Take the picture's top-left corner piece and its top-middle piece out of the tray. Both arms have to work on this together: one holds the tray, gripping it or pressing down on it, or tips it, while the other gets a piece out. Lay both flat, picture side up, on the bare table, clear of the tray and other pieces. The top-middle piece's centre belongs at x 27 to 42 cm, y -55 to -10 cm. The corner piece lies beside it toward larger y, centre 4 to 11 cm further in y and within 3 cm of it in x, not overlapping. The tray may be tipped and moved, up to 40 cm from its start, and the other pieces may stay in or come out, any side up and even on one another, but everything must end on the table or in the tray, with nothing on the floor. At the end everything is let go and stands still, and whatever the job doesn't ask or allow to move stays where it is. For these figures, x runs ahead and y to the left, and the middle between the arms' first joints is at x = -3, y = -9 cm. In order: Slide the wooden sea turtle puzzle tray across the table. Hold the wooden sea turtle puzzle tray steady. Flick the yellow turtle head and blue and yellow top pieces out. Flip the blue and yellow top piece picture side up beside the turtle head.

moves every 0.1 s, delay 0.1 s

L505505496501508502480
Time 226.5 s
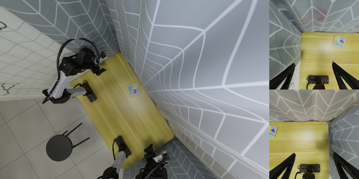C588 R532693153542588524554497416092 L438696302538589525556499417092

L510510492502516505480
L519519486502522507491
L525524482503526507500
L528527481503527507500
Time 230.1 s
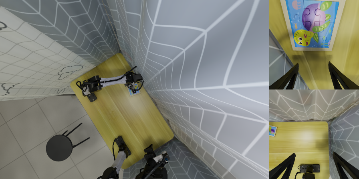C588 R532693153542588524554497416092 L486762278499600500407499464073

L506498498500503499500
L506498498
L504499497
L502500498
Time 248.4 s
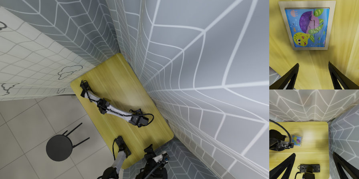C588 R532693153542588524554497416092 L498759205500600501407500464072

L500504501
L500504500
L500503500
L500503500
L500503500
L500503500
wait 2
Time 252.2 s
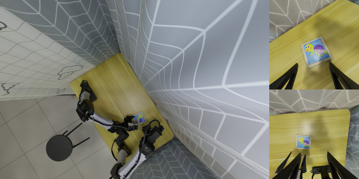C588 R526724182523597506548494413063 L497753187569571514504516401077

R493533515494506504500 L504492492495483486500
R493534516494506504500 L505490492494482485500
R492531513495505504500 L504491493495484486500
R490535512494505504500 L503494495495484487500
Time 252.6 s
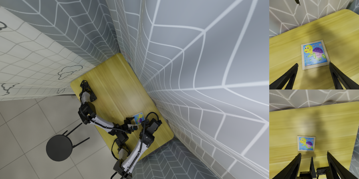C588 R523734188518598500545492411063 L498754185573564523520511403077

R489536511494506504500 L503496496496484486500
R489533510495505504500 L503495497496486487500
R488532506495505504500 L499497499497490491500
R488527504496504504500 L497497500498494493500
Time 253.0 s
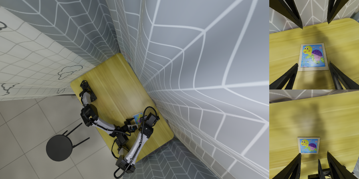C588 R520744192513599494543489410063 L500756184576558531534505406077

R488525503496504504500 L497497499499497495500
R489523503496503504500 L497499499500498496500
R490520503497503504500 L495502500501499497500
R491515502498502503500 L495503500
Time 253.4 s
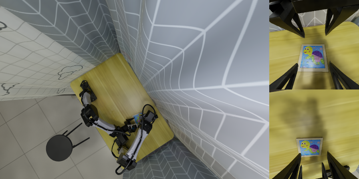C588 R518750193510599490540487410063 L500755184577556532538501407077

R491513501499502502500 L493506501
R491512500499502502500 L492507502
R491513499498502503500 L492508503
R491513500498501503500 L492508502
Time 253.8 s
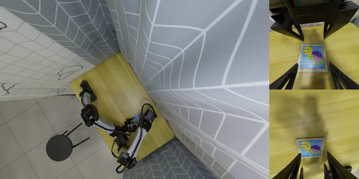C588 R516753193509599489539486409063 L500756184577555532538500407077

R491514500498501503500 L492508502
R492512500498501503500 L492507502
R494509500 L493506502
R495507500 L493503501
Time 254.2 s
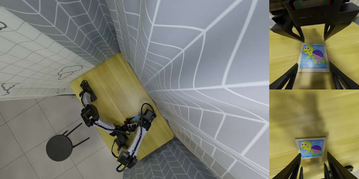C588 R515755193507599487539486409063 L500758185577555532538500407077

R495506500 L494502501
R496506500 L494502501
R496506500 L494502500
R496505500 L495501500
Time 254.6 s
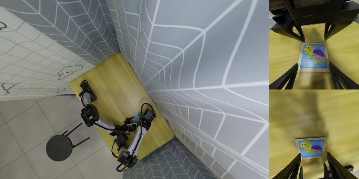C588 R514756193507599487539485409063 L499758185577555532538501408077

R497503500 L497500500
hold
hold
hold
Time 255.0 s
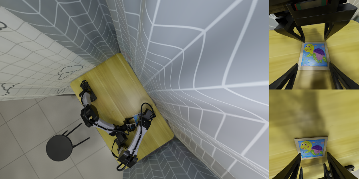C588 R514757193506599486538485409063 L498759185577554533538502408077

hold
R500509502 L496509500500501501500
R499517505500501499500 L492520501
R498521503 L492525501
R498519500 L495526501
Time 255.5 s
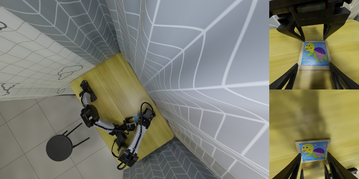C588 R514761195506599487538486409063 L497762185578554533538501407077

R499517497498501502500 L498523501
R498517495496501503500 L499520501
R498516494495500503500 L491527501500503508500
R498514494495500503500 L483540502501506515500
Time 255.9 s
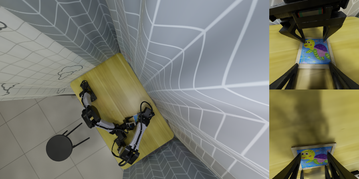C588 R513766194505599485538485409063 L497766185579552533538501408077

R498514493495500503479 L476552503501508521500
R497515492495500503479 L469564503501509526500
R498514489493500502472 L470562502500509525500
R498514485492500502481 L472559501499508524500
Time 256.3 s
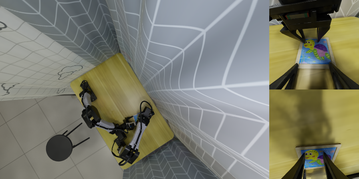C588 R512766197503599488539488409038 L497766185579552533538501407077

R504501492496500498490 L472559501499508524500
R509488499500501495500 L472559501499508524500
R512478505504501493500 L472559501499508524500
R512478505504501493500 L472559501499508524500
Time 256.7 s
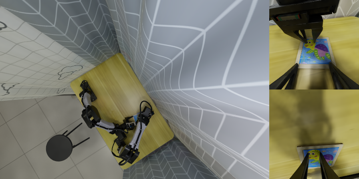C588 R511767197503599489539489409024 L497766185579552533538501407077

R512473504503501493500 L472559501499508524500
R511468503503500494500 L472559501499508524500
R512467505504500494500 L472559501499508524500
R513469507505500494500 L472559501499508524500
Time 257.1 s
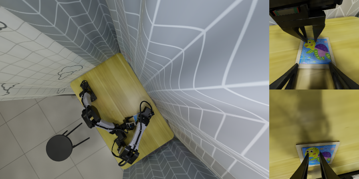C588 R511764196503599487538487408024 L497766185579552533538501407077

R512473506505500494540 L472559501499508524500
R511476505504500494540 L472559501499508524500
R509484502503500495540 L472559501499508524500
R508489500502500496522 L472559501499508524500
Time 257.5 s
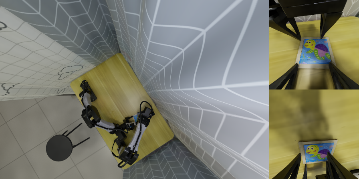C588 R512762197504599488538488408068 L497766185579552533538501407077

R507493499501500496511 L472559501499508524500
R506496497500500497500 L472559501499508524500
R505498495499500497500 L472559501499508524500
R505500495 L472559501499508524500
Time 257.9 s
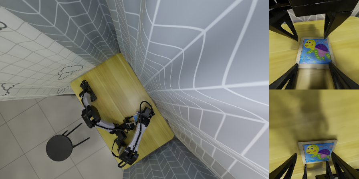C588 R512762197503599488538488408084 L497766185579552533538501407077

R505502495 L472559501499508524500
R506503496 L472559501499508524500
R506502496499500498500 L472559501499508524500
R506499497 L472559501499508524500
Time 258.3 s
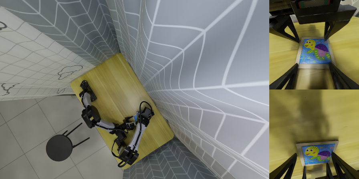C588 R511764196504599488538488408084 L497766185579552533538501407077

R506498497 L472559501499508524500
R506498497 L472559501499508524500
R506498498 L472559501499508524500
R505499498 L472559501499508524500
R505498498 L472559501499508524500
R505499498 L472559501499508524500
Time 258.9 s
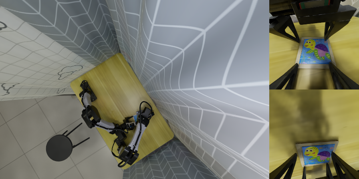C588 R512764196504599488538487408084 L497766185579552533538502407077

R504499499 L472559501499508524500
R503499499 L472559501499508524500
R502499500 L472559501499508524500
L472559501499508524500
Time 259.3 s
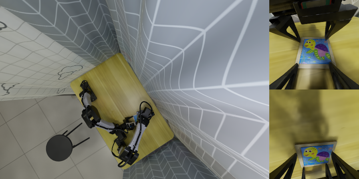C588 R512764195505599487538486409084 L497766185579552533538502407077

L472559501499508524500
L472559501499508524500
L472559501499508524500
L472559501499508524500
L472559501499508524500
L472559501499508524500
L472559501499508524500
L472559501499508524500
L472559501499508524500
L472559501499508524500
R499506499498500501495 L472560502500508524500
R498514496495500502495 L471560503501509524500
R497519494494500503494 L471560503501509524500
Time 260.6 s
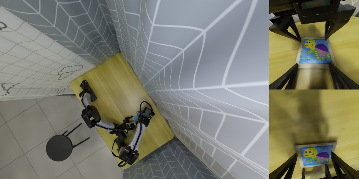C588 R513765195505599486538486409081 L497766185579552533538502407077

R496519493494500503500 L471560503501509525500
R495520491493501503500 L472560503501508524500
R496521487493501503494 L472560503501508524500
R496523484493501503494 L472560503501508524500
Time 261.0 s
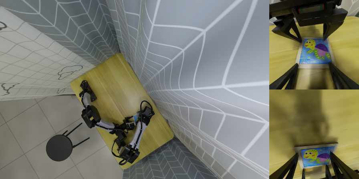C588 R512766196503599485539485409076 L497766185579552533537502407077

R497523482492501503500 L472560503501508524500
R496524478491501503500 L472560503501508524500
R496524476490501503500 L472560503501508524500
R496525474490501502500 L472560503501508524500
